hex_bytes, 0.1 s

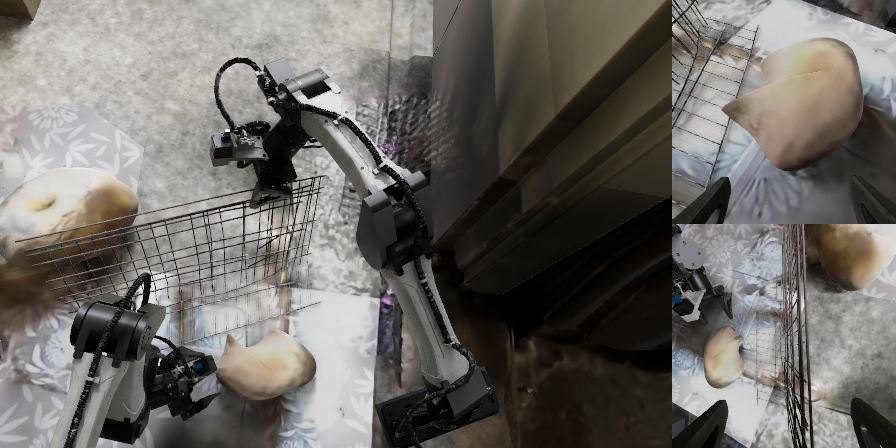R -18 887 435, -48 83 -30, -30 17 94, 89. L -83 1176 129, 69 64 33, 45 -3 -89, 84. Camera 1273, 14 91 38, 99 -16 0

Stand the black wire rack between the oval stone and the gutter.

8008008008037F87FE0F37E280C8108097FE80419C
